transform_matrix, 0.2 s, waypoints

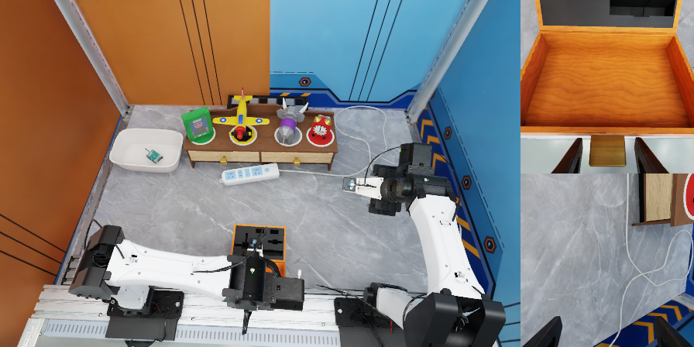R 283 -302 181, 49 14 -86, 87 -10 48, 79. L 14 7 138, 17 0 -99, -3 -100 -1, 47. Camera -134 -26 905, 54 4 -84, 4 -100 -2
right matrix: 0.019 0.871 0.491 0.283 0.985 -0.101 0.140 -0.302 0.172 0.481 -0.860 0.181; gripper: 0.079
left matrix: 0.986 -0.025 0.167 0.014 -0.026 -1.000 0.001 0.007 0.167 -0.006 -0.986 0.138; gripper: 0.047

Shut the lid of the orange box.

right gripper: 0.080
left matrix: 0.986 -0.025 0.167 0.014 -0.027 -1.000 0.009 0.009 0.167 -0.014 -0.986 0.138; gripper: 0.041
